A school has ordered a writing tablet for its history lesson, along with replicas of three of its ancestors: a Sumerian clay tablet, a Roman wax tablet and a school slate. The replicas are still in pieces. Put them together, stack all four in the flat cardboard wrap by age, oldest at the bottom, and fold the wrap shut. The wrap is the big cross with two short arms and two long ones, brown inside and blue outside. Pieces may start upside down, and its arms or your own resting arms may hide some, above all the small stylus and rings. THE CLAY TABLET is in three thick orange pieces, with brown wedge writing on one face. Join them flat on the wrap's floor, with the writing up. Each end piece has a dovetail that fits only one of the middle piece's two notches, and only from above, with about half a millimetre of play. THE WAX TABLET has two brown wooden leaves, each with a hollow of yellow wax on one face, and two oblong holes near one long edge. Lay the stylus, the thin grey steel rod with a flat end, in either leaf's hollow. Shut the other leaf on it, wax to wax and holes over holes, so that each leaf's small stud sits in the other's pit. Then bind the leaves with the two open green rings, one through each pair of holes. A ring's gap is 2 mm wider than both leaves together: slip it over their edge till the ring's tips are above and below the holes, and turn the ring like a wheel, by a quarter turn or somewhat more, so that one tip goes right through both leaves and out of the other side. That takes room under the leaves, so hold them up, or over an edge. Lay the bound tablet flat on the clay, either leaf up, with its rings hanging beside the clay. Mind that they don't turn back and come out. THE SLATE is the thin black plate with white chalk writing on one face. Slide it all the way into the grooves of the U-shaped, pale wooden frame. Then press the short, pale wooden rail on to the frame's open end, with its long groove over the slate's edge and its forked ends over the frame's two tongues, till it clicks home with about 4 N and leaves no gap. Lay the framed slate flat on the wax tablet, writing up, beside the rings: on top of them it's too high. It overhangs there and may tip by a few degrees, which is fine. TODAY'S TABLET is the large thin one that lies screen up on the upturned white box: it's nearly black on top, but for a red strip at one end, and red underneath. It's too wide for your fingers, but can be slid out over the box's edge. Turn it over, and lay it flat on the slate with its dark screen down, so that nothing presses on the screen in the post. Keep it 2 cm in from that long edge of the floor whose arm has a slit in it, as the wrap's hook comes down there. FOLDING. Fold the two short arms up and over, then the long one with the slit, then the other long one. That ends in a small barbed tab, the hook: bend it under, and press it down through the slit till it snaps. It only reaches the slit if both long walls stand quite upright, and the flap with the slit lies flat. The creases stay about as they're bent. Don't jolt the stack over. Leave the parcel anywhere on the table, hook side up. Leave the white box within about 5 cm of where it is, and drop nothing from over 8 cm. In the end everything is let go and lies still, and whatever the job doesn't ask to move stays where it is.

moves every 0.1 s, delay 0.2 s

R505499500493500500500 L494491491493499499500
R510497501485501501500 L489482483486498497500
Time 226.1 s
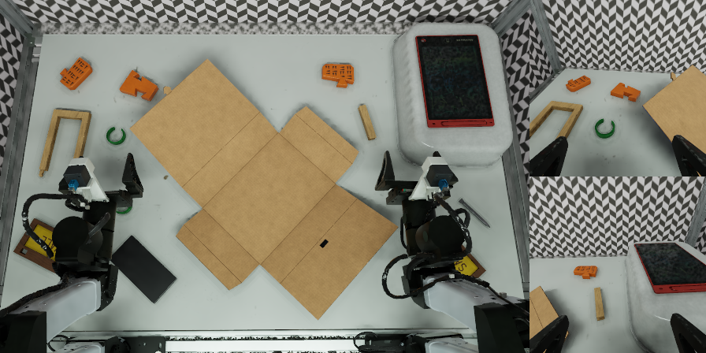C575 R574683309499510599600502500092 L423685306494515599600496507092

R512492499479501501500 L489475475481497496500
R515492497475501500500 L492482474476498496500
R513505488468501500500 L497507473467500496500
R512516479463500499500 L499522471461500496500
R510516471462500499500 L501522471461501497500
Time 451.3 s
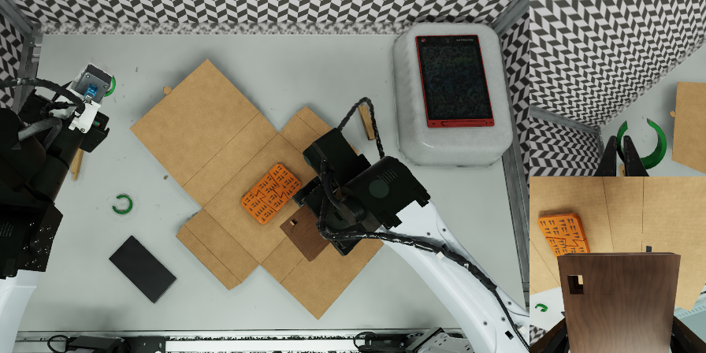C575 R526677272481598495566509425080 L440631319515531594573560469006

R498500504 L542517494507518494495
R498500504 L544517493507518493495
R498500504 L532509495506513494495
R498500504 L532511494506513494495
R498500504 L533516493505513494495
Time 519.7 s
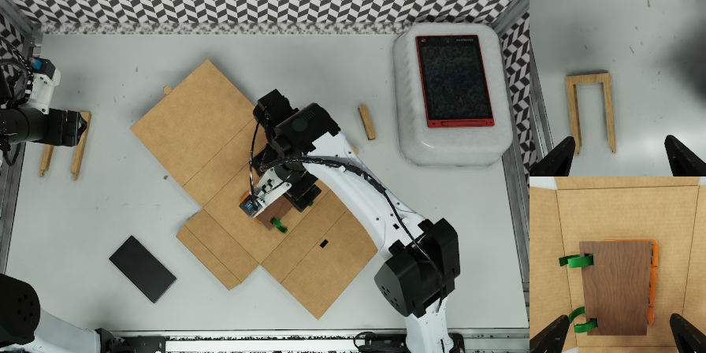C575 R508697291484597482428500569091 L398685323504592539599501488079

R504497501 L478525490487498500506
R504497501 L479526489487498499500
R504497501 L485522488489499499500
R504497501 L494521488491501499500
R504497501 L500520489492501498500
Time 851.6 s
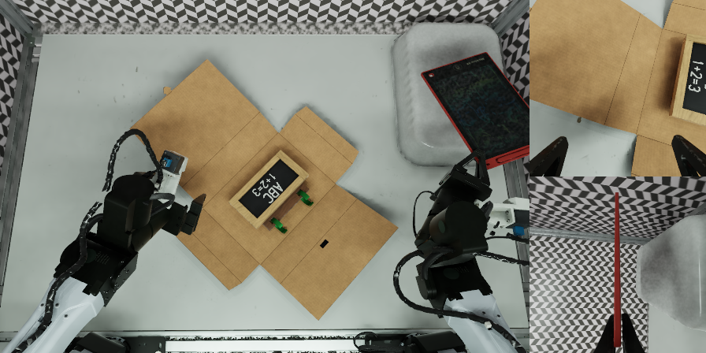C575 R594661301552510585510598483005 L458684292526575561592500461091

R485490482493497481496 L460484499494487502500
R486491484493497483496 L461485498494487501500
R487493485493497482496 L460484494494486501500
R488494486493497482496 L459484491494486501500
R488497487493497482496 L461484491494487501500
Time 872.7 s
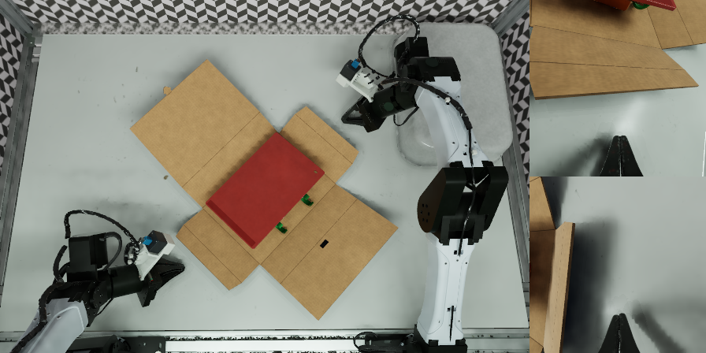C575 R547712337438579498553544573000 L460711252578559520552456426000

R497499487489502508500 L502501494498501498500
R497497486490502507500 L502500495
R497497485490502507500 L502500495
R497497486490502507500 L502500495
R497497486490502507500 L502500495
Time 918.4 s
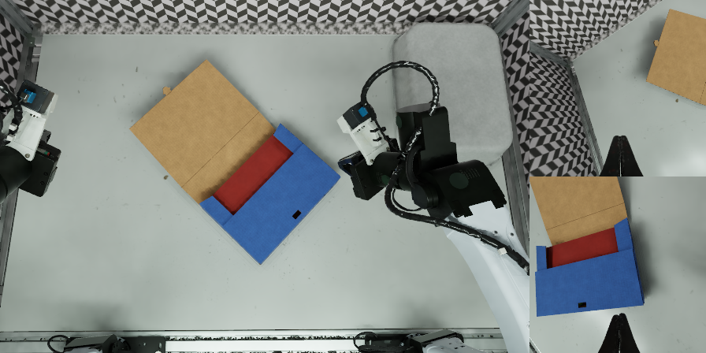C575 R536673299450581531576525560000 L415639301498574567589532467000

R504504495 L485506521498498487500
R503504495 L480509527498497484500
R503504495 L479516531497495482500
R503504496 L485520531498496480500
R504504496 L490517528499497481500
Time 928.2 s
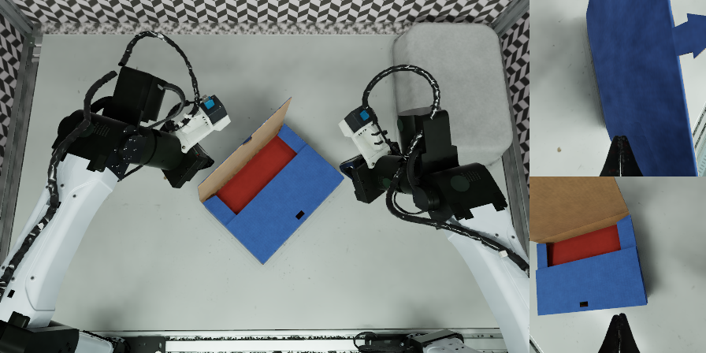C575 R537674298450581530577525559000 L477668298553584508557472422000

L497495506503498500500
L497495506503498500500
L497495506503498500500
L497495506503498500500
L497495506503498500500
L497496506503499500500
L498496505
L499497504
L499498503
L499499502
L499499502
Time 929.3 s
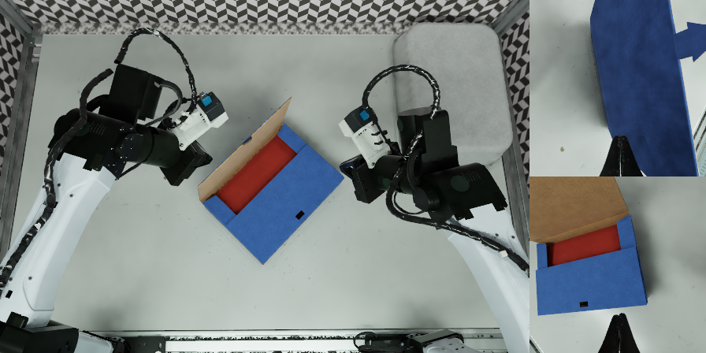C575 R537674298450581530577525559000 L477667299553584509557473423000

L499499502
L499499502
L499499502
L499499502
L499499502
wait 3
R512498500501505499500 L505492513506500498500
R525496499502509498500 L511485525511500496500
R535494499503512497500 L515479535515501495500
R538493499503514496500 L519477536515501494500
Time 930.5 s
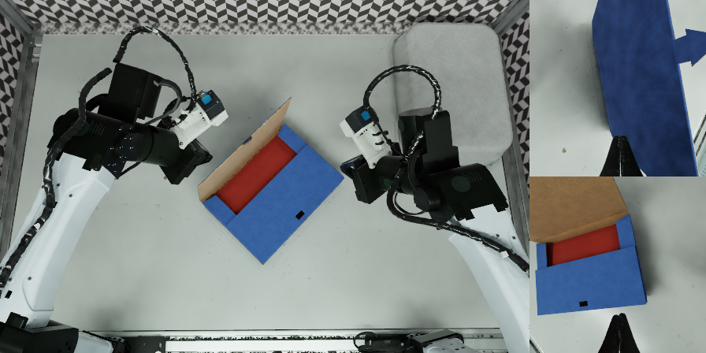C575 R540674297451581532578525557000 L478665301555583514557476421000

R537495497502514496500 L521476534514501494500
R537498495501514495500 L522474531513501493500
R526500497500510496500 L526469523513501492500
R514501499500506497500 L530466515512501492500
R505503501499502498500 L532465509511501491500
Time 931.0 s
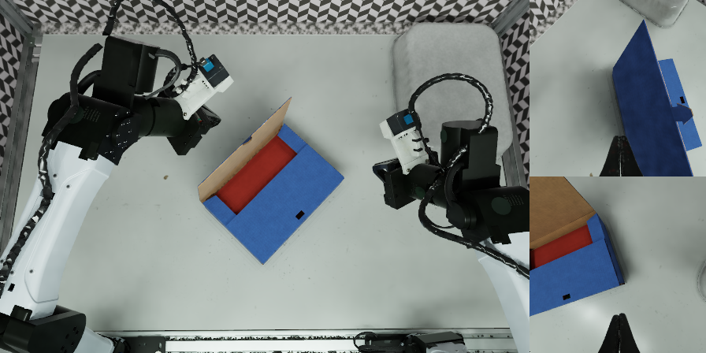C575 R554670296460581543588521543000 L483653315560574530555489418000

R503503501 L535466501512501489500
R503503501 L534470494513501488500
R503503501 L530474488512500488500
R503502502 L525477482514500487500
R503502502 L519479483517500486500
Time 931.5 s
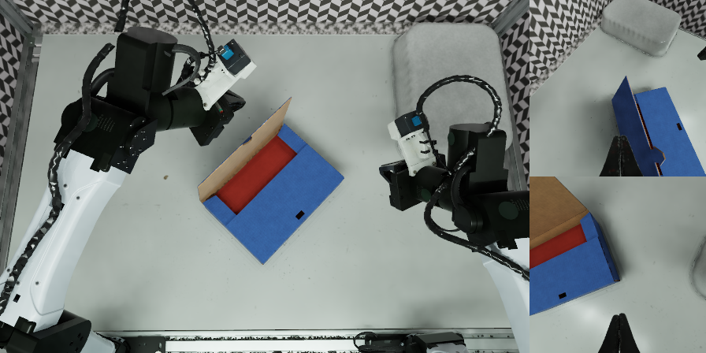C575 R554670296461581543588520542000 L495645314568563537552494415000

R502502502 L515486485516499487500
R502502502 L512485494514499489500
R502502502 L509488499512499491500
R502502502 L506493499510499492500
R502502502 L504498496508499494500
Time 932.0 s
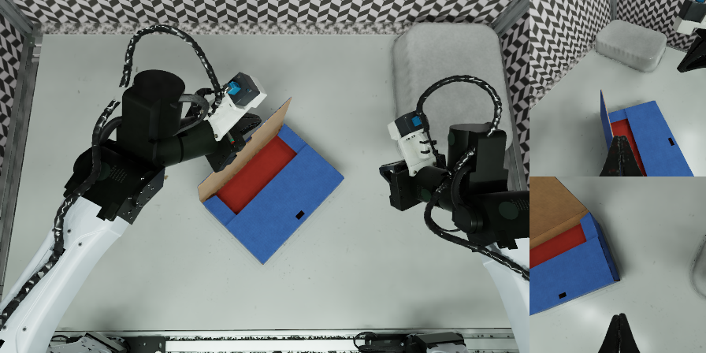C575 R555670296461581543588521542000 L500643309575549545551500414000

R502502502 L504498495507500494500
R501502502 L504495495507500495500
R501501502 L504496494507500495500
R500501502 L504497493506500495500
L504496494505500495500
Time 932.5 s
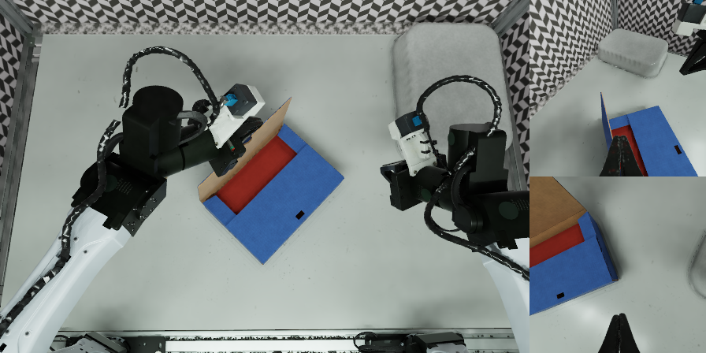C575 R555671296462582543589520542000 L500646308576544547551503414000

L503494496504500496500
L503492497504500497500
L503493496503500497500
L502494495502500498500
L502495495
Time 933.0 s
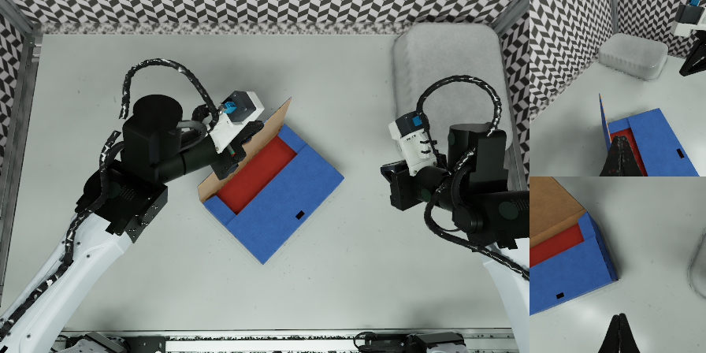C575 R555671296462582543589519542000 L500646307577541548551505414000

L502496495
L502495495
L502495495
L502495495
L502495495
L502495495
L501496496
L501498498
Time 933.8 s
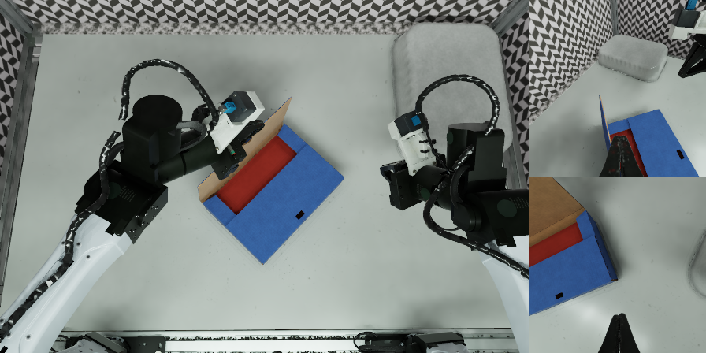C575 R555671296462582543589520541000 L501646307578540548551505414000

hold
hold
L500502500
L500502500
L500502500
hold
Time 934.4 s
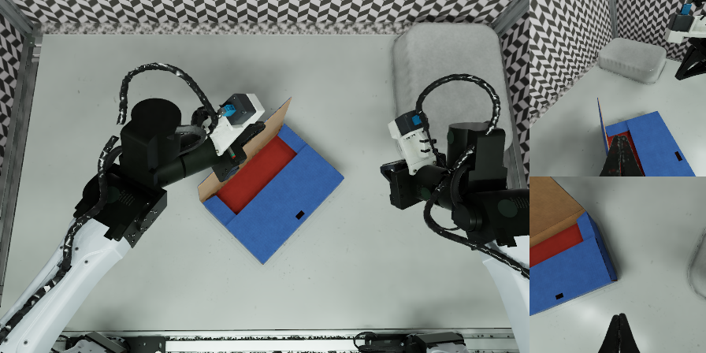C575 R555671297462582543589519541000 L501645306578539549551505414000

hold
L498507502499500499500
L496512504
L495516504498500498500
L496516504498500497500
L499512503499501497500
L502509500
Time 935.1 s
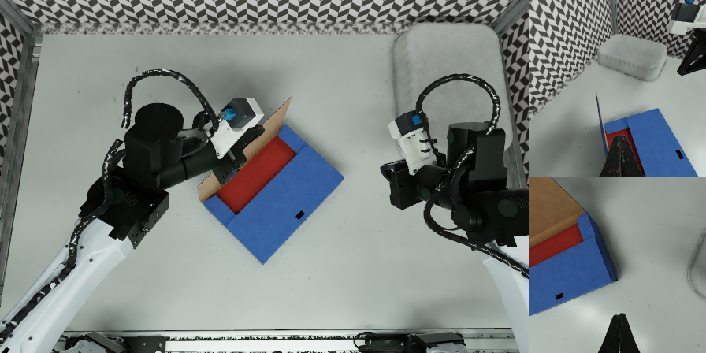C575 R555671297462582543589519541000 L500650306578540549552503415000

L504506499
L505507498
L504507498
L505509497
L505512496
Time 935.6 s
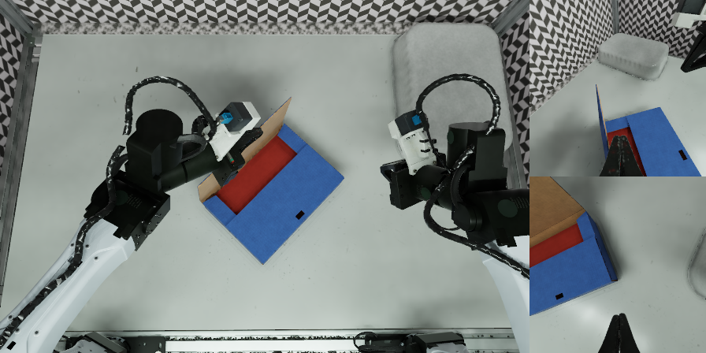C575 R555671297462582543589519541000 L500652307578538550552503415000

L503513497
L500515500
L499515503
L499512503
L498512502
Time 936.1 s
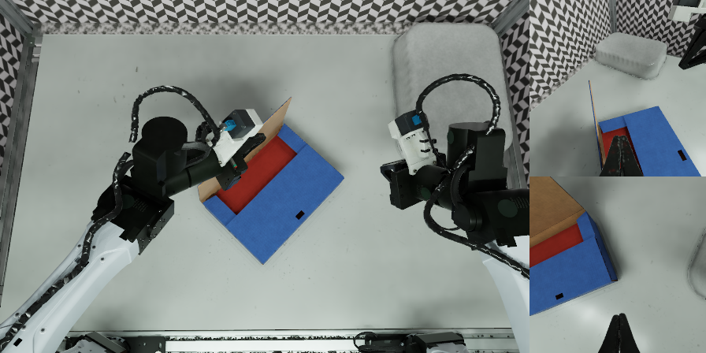C575 R555671297462582543589519541000 L501655306579537549552503414000

L499513501497500501500
L499513501496500502500
L502499500496501502500
L504484500496501502500
L508477513497503503500
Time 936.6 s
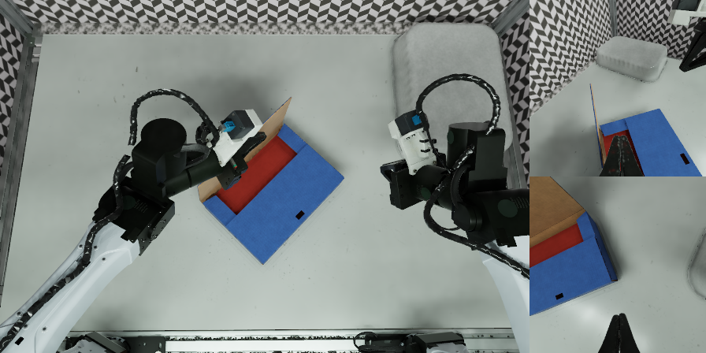C575 R555671297462582543589519541000 L501655306579535550552504415000

L512474526499506503500
L514484535498508504500
L510505525495508505500
L506513526494508507500
L505510529495509509500
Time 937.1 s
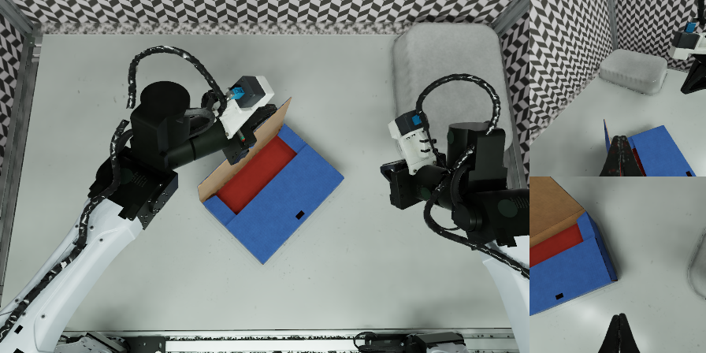C575 R555671297462582543589519541000 L506642315581534547548506413000

L508503539498509509500
L504508527498508508500
L497523523495508513500
L491533524493509519500
L491530523494508517500
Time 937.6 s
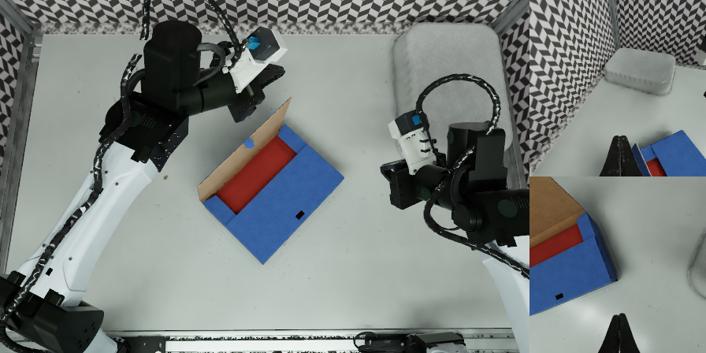C575 R555671297462582543589519541000 L508640328581541542542511410000

L482544508491508521500
L475557491486508524500
L471556481486509526500
L467556476486510526500
L471551476487508522500
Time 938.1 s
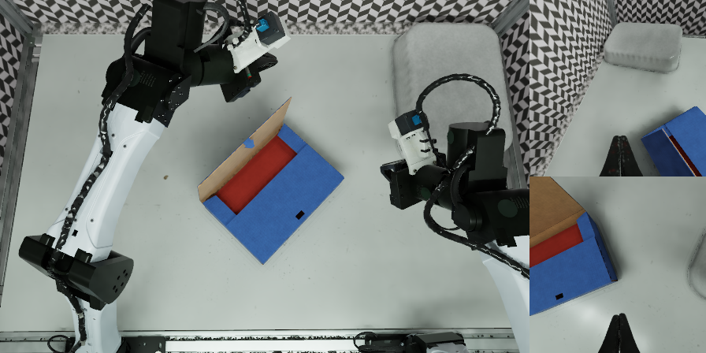C575 R555671297462582543589519541000 L504647334574558535532516407000

L472546472487509519500
L472543469486510518500
L472541467486510517500
L473533467487509514500
L476528468488508511500
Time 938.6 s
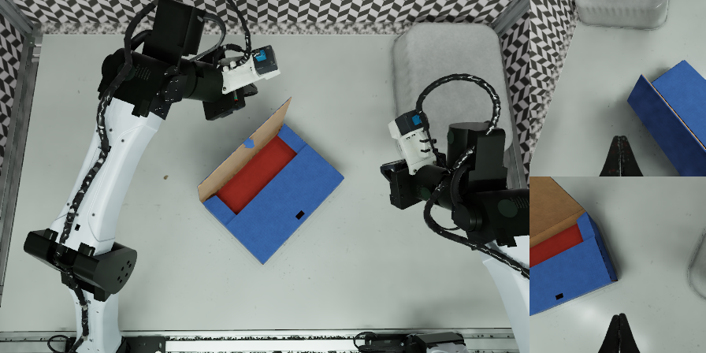C575 R555671297462582543589519541000 L495659325561576521519511403000

L479517470491507508500
L483505474494506505500
L485500479495505504500
L487501482495504503500
L488504483494504503500
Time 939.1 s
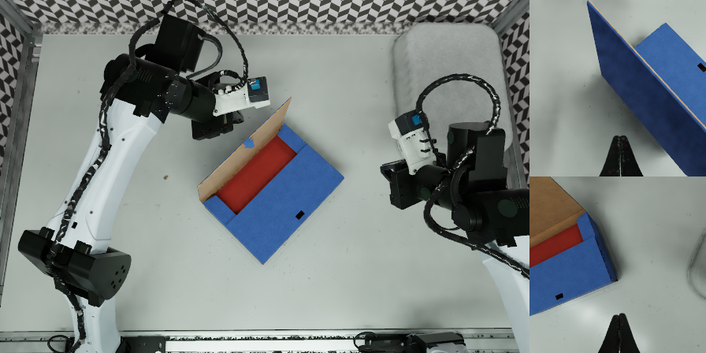C575 R555671297462582543589519541000 L490667317555583509511504401000

L488505483494503503500
L488503483495503503500
L488503482495503503500
L489501485495503502500
L491500488496502502500
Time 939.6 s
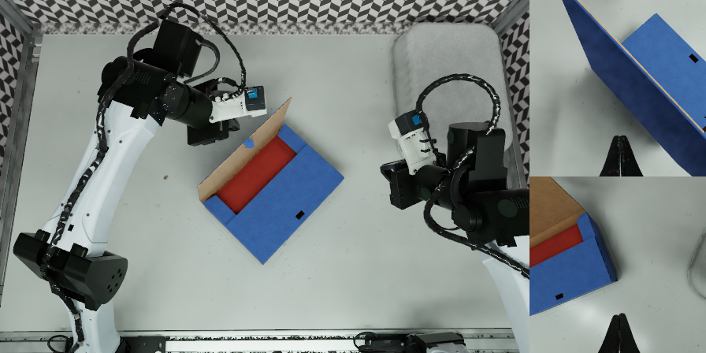C575 R555671297462582543589519541000 L488669314553585505508501400000

L492500491496501501500
L493499491496501501500
L493499491496501501500
L493499491496501501500
L493499491496501501500
L494499492496501501500
L494499492496501501500
L494499492496501501500
L494498493497501500500
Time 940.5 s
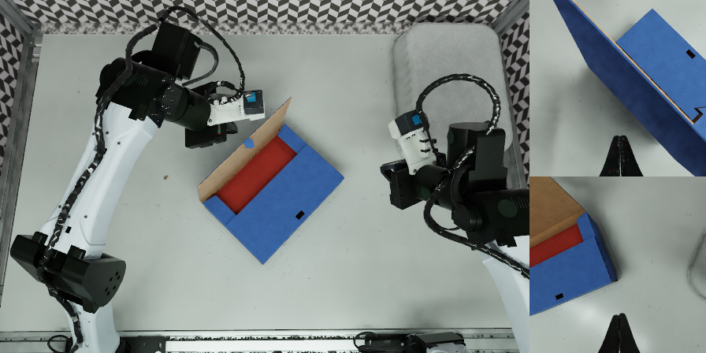C575 R555671297462582543589519541000 L487669313552585504507501400000

L494498493497501500500
L494499493497501500500
L494499492496500500500
L494499492496500501500
L494498492496500501500
L494498492496501500500
L494498492496501500500
L494498493496501500500
L494498493496501500500
L495498493497501500500
L495497493497501500500
L495498493497500500500
L495498493496501500500
L495498492496501500500
L495498492496500500500
L495498493497500500500
L495498493497501500500
L495498492496501500500
L495498492496501500500
L495498492496501500500
L495498493496500500500
L495498493497500500500
L505500482497501500500
L515503471496501500500
L520501467497501500500
L526497470
L524497475500504500500
